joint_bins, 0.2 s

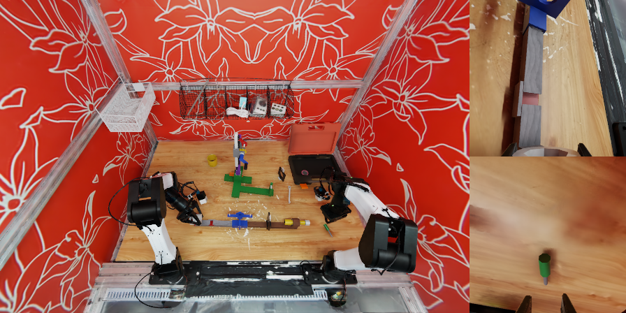R joints -9 82 52 -68 4 -29, 192 -348 66, -12 -5 -99, 33 -94 0, 22. L joints 10 109 61 -79 39 102, 203 228 54, -37 -70 -61, -87 3 49, 48. Camera -138 59 881, 65 1 -76, 0 -100 -1

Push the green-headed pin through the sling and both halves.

128 130 125 133 128 127 77 128 128 128 128 128 128 10
